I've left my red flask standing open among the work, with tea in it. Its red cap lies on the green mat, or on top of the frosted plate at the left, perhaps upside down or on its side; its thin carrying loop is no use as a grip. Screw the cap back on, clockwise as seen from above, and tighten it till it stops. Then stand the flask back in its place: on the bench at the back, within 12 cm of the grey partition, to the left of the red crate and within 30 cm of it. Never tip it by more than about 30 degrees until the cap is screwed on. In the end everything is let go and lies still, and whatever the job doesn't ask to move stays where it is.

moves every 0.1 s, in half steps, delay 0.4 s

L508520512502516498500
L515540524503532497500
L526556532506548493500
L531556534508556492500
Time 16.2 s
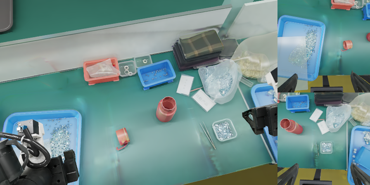C566 R582628292488588547597501522092 L448628264492588546598498520092

L534558532510558492500
L535558534510560492500
L536562533512560490500
L536562533512562490500
L539564529514562491500
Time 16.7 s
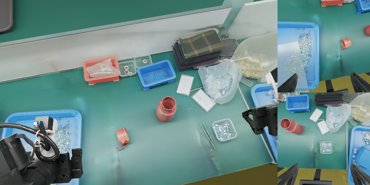C566 R582628292488588547597501522092 L451639269505588548600496497092

L538562531516562491500
L541564528517560489500
L541564528517560489500
L543564526519560490500
L548564525519562488500
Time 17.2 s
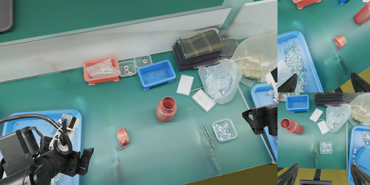C566 R582628292488588547597501522092 L456654276525585546593492463092

L550564523521562488500
L554564524521562488500
L557558521523558489500
L553548518521552488500
L548538513521546488500
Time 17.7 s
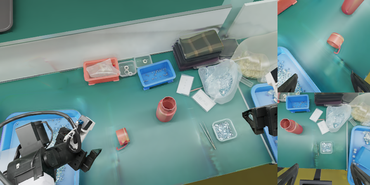C566 R582628292488588547597501522092 L461669281543581539575491434092

L537518510517532489500
L533514507514526491500
L529512508514524491500
L529518508512522490500
L527516506510520490500
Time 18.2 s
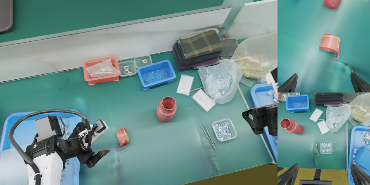C566 R582628292488588547597501522092 L467681284556577530553494416092

L527512506510518490500
L527510506510518490500
L525512506510516490500
L525512506510516492500
L522506503508514492500
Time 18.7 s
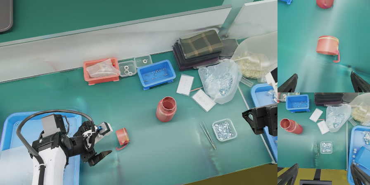C566 R582628292488588547597501522092 L470685285560575527544497410092

L520502500506510491500
L516498502506508491500
L516496502506506491500
L516496502504506491500
L516496502504504493500
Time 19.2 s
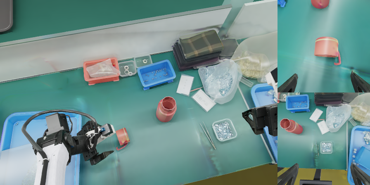C566 R582628292488588547597501522092 L471687285562574525539499408092

L514498501504504493500
L510498500
L504498501
hold
hold
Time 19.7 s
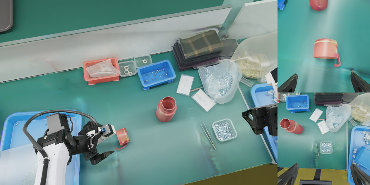C566 R582628292488588547597501522092 L473687285565572525537500407092

hold
L513510505500500502490
L526518512500502502490
L538524513496502501495
L539526511492498498500
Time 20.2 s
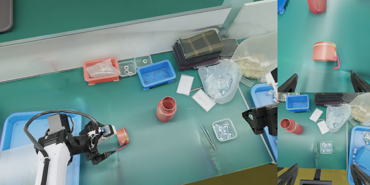C566 R582628292488588547597501522092 L473687286566571525536500407092

L523520505492496498500
L518520502490494500500
L514520503492494500500
L516522503494494501500
L512520501492494500500
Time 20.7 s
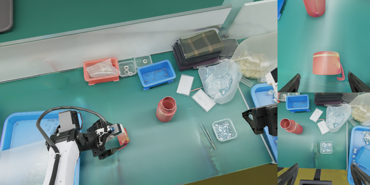C566 R582628292488588547597501522092 L480690289567570525532503405082

L508516500492494500500
L508516502494494501500
L508516502493496503500
L508516500493496503500
L504514501495496503500
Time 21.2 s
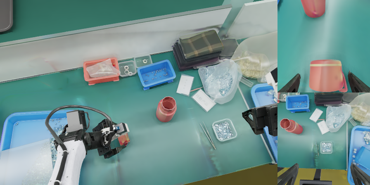C566 R582628292488588547597501522092 L484694290567570524533502405082

L500510500495494503500
L496508499493494503500
L496508499493496503500
L496506499495496503500
L496504501495496503500
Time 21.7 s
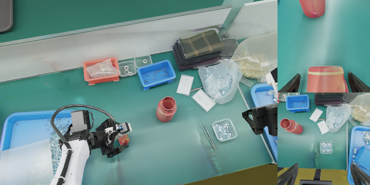C566 R582628292488588547597501522092 L486695291567570525533502405082

L496502501
L496502501
hold
hold
hold
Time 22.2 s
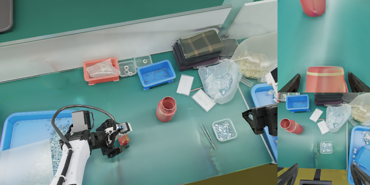C566 R582628292488588547597501522092 L486696290567570524534500406082

L500498502502500500494
L500498502502500500494
L500498500502500500488
L500498502502500500488
L500498500500500500488
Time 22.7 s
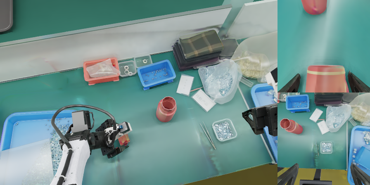C566 R582628292488588547597501522092 L485697290566571524535499406079

L500498500500500500488
L500498502502500500488
L500498502502500500488
L500498500500500500488
L500498500500500500494
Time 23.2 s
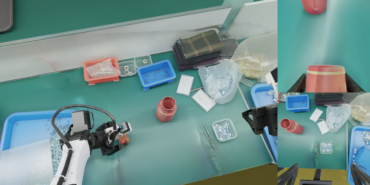C566 R582628292488588547597501522092 L485697290566571524535499406058

L500498500500500500494
L500498500500500500494
L500498500502500500504
hold
hold
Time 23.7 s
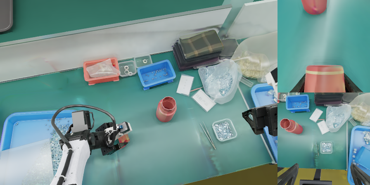C566 R582628292488588547597501522092 L485697290566571524535499406056

L500472500500500500508
L500448500
R476496499502484502500 L510428508517498496500
R449492497501470506500 L521414527537494490500
R427488496502456509500 L531412519543494483500
R415484495504450511500 L539420498534494477500
R413478497508446512500 L541424491530496474500
R411472497510446512500 L541420491531496472500
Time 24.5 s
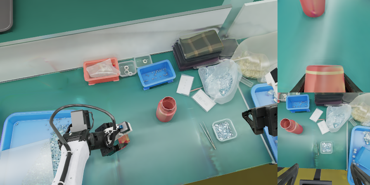C566 R580628292486588546597501526092 L486689292565570530536507407056

R411470495509444514500 L543420489531498472500
R409472494507444514500 L544422487526498473500
R410472492507444514500 L543424483524500473500
R410472492509444514500 L540426484524500473500
R410472488509444516500 L539428482524500475500
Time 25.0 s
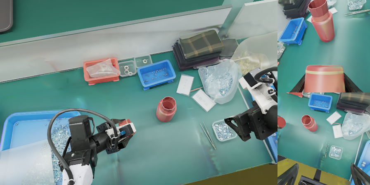C566 R565628292469586540584506554092 L492674294569550552541532415056

R411474486509444516500 L537430480522500474500
R409474486509444516500 L533430479522500476500
R409474484509444516500 L531432480522500476500
R409476484508444518500 L529434482522500476500
R410476482508444518500 L526436483522498476500
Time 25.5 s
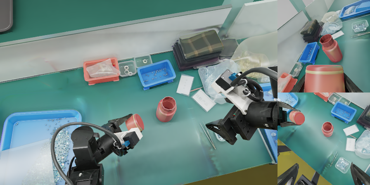C566 R549626291452583528562510578092 L499657294574524563547549426056

R416478481508446518500 L520444486519494478500
R424478481508452518500 L515452489517494479500
R436478482509460516500 L508460493512492482500
R454476486507470514500 L500478500505492487500
R462478487507474514500 L498484502503492488500
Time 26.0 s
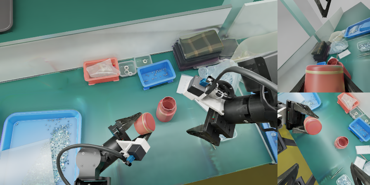C566 R533626290440579512534511594092 L507641290578497563552559438056

R463480490506478511500 L498482502507492489500
R461480489506478511500 L500484500506492491500
R463482490506480511500 L500490502504492491500
R469482491504480511500 L497492503502492492500
R469482491504482511500 L497490505504494493500
